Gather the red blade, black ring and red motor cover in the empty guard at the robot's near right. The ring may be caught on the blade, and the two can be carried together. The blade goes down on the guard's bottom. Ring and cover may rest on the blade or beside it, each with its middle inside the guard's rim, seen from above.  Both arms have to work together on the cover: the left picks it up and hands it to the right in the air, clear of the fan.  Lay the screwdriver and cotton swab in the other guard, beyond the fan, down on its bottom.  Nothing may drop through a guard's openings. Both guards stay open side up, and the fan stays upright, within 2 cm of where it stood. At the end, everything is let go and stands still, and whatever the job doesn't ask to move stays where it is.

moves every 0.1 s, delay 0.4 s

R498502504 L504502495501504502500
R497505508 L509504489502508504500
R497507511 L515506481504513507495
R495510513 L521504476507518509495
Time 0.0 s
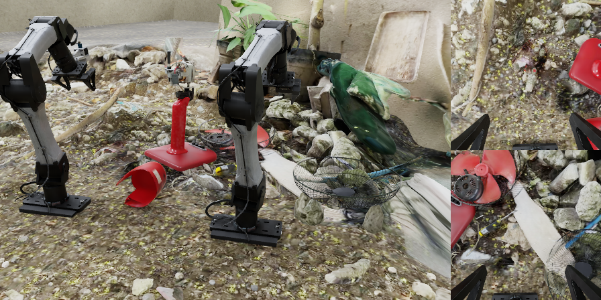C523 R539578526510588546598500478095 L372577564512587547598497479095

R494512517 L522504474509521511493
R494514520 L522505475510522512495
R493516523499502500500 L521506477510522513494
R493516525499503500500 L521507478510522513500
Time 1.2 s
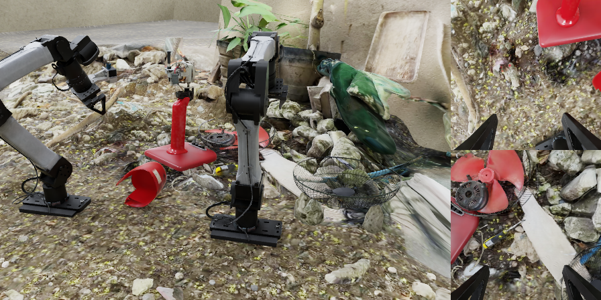C523 R532587541509589545598501478088 L394587539518586548564527428076

R491517527500503499500 L514508479509514511494
R491517527500503499500 L514509479509514511500
R492517527500503499494 L515510480509514512494
R492516527501503499494 L517511479509515512500
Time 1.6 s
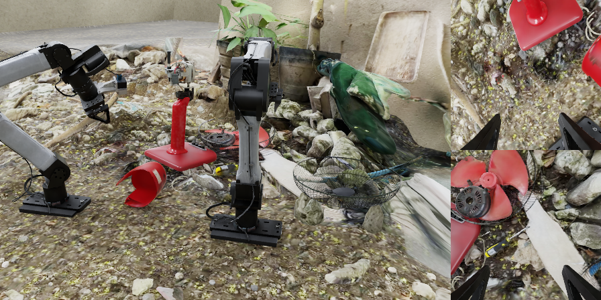C523 R530592549509589545597501478088 L402591529522584550538539417068

R492514528501503499500 L518510479510515512494
R491512529501503499500 L517510479510516511500
R491511529502503499500 L517509480510516511494
R491510530502502499500 L517510481509517511500
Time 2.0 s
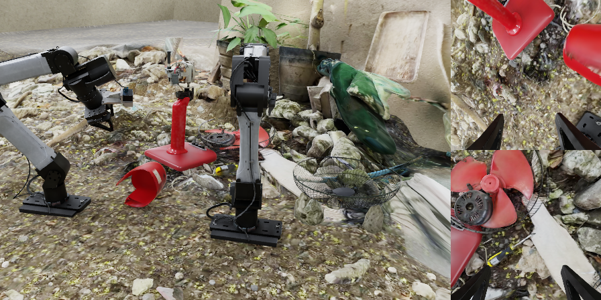C523 R526598556510590543597501477084 L410594519525583550513548413061

R491510529502502499500 L517508482509518510495
R491509530502502499500 L517508482510519511500
R491510530502502499495 L517509482510520511495
R491511529502502499495 L517509483510521511500
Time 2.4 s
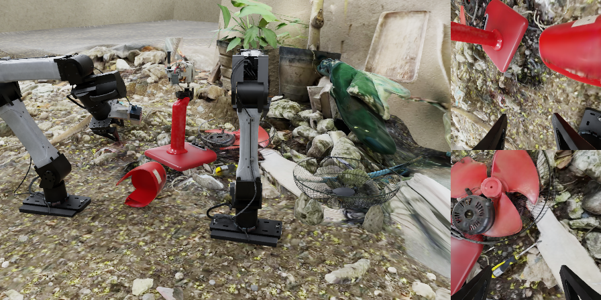C523 R523604564510590542597500475082 L417599510524583551487554417053

R491512529502502500500 L517508484510522511500
R490512529 L516508484511522512500
R490512529 L515509485511523512495
R489512529501502499500 L515509485511523512495
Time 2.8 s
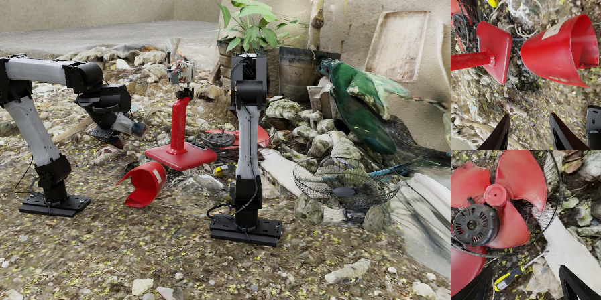C523 R520608572511590542597500475079 L423603503525582551464557426047

R489513529501502499495 L514508486511523511495
R489513528501503499495 L514509486511523512500
R490514527 L513509487511523513500
R490514527 L513510487511524513500
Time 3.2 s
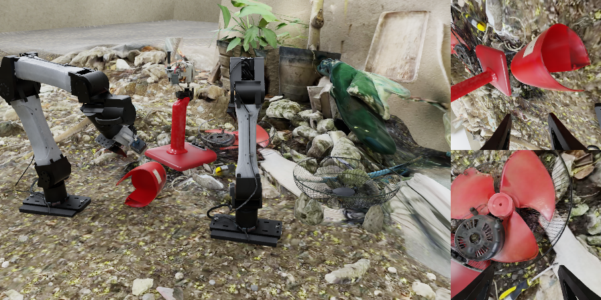C523 R518613580510590542597501474078 L428607496526582551441555441043

R490514527 L512509487511524512500
R490515525 L512508487511524512500
R493511517 L508505492509517509500
R493510515 L507505493509516509494
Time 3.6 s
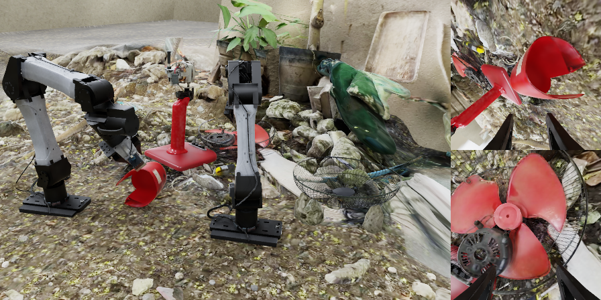C523 R514617588511590542596501473073 L432611491528581551423551461040

R494509514 L507504494508515508494
R494509515499502498500 L507504493508515508500
R495510509 L505502496506511506500
R495510506498501499495 L504501497506509505500
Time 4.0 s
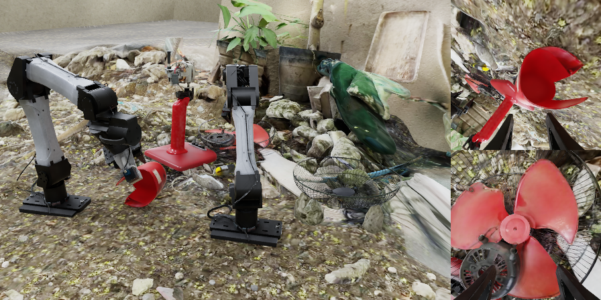C523 R512621595511590543596502472073 L434615487529581551412543482038

R496510503497501499495 L504500498505508504500
R496510505498501499500 L504501497505508504500
R495511506498501499500 L504501497505508504500
R494512505497501498500 L503501497505508504500
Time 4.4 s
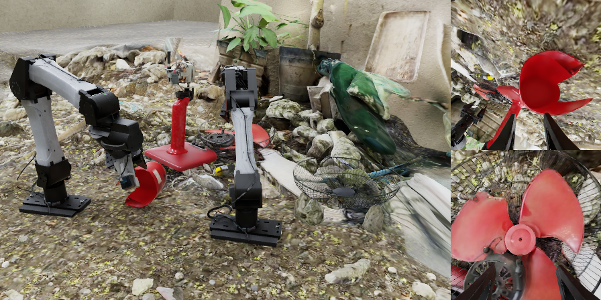C523 R511622600511589544596502472072 L436617485530581550408538495034

R494511505497501498500 L502500498505507504500
R496509502497501498500 L502499500504505503500
R497508498497501499500 L501499501504503502500
R499507497497501499500 L501498501503502501500
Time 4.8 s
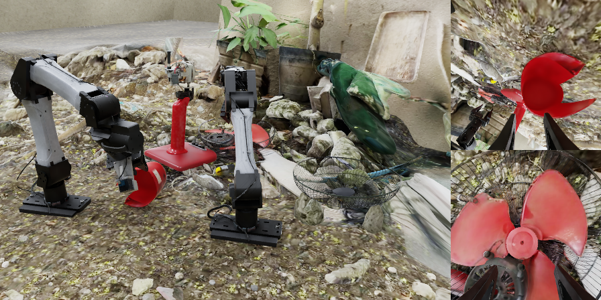C523 R510623601511589544596502471069 L437618483531581550406535502034

R499506498 L500498501503501501500
R499507498 L500498502503501501500
R499506499 L500498501
R499505499 L501497501
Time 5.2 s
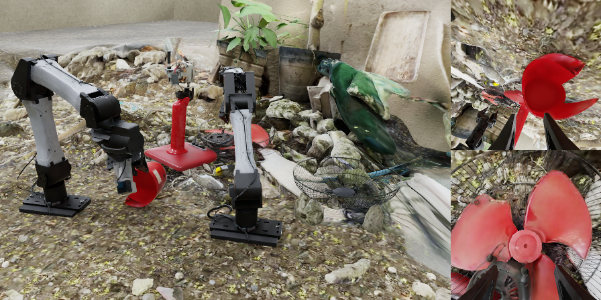C523 R509624603512589544596502471069 L437618483531581550406533506034

R499502499 L501497500
L500498500
hold
hold
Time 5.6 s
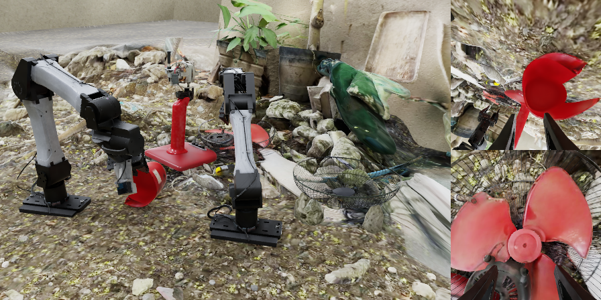C523 R509626602512590542595501470069 L438618483531580551406532508034

hold
hold
hold
hold
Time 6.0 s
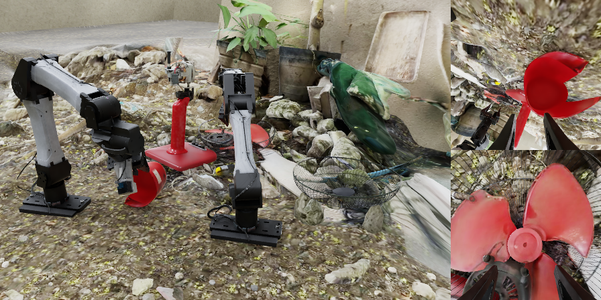C523 R509626602513590541595500470069 L438617483532580551406532508034

R500505504 L504508504500499499500
R501512508 L509516508500498498500
R501518511 L514528513500496496500
R501523513 L517537519501495495500
R502518511 L515529515501496495500
R502515512 L516523512500498495500
R503513514 L516519511499500495500
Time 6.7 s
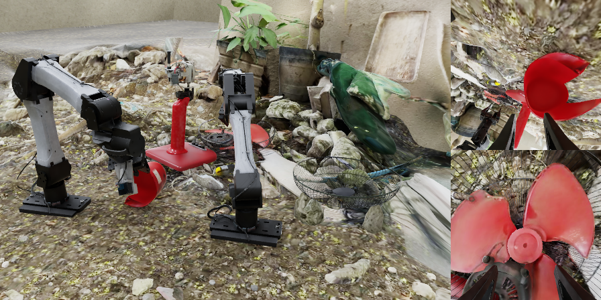C523 R509627603513590541595500470069 L439619483532580552406533508034

R504514515 L514522514499500497500
R505516514 L512524516
R505512510 L509517510
R504508507 L506511505
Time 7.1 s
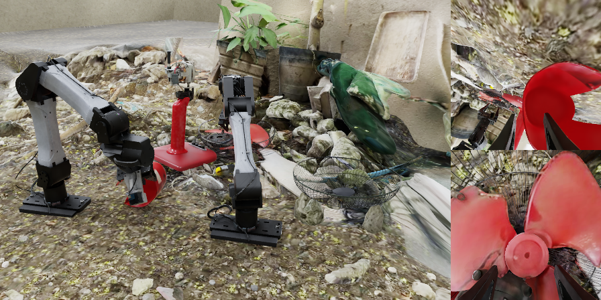C523 R509633604513591540595499470069 L442628488532578554406535505034

R503507505501500500460 L503506501499500498466
R503507505501500500460 L501505502499500499466
R501507506501499501460 L499506502499499500489
R500506506501499502460 L497506503
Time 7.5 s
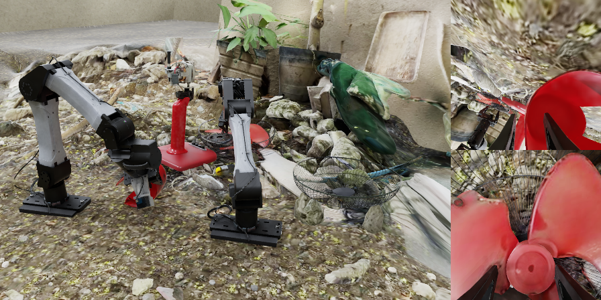C523 R508636607513590541595500470069 L445633492532578554407535505034

R500506506501499502460 L497506503
R499506505 L497506502
R498497505 L497493501
R497488505 L497480501
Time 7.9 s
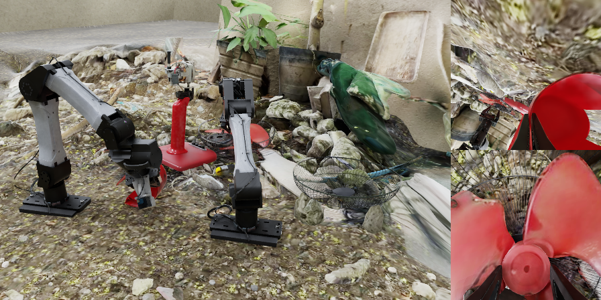C523 R510636607515590541595498469057 L446633492534577554407537506005

R497474503 L497460496
R498461501 L498440490
R499449489503499501490 L499432485498500497496
R501441474 L495435484
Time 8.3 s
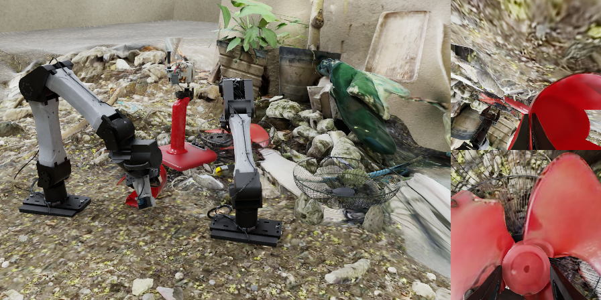C523 R510636607515590540595498469057 L446633492534577554407537506005

R503450466 L489458490
R504449469 L488476497
R503451477503501499490 L489488501
R503457479 L493489500
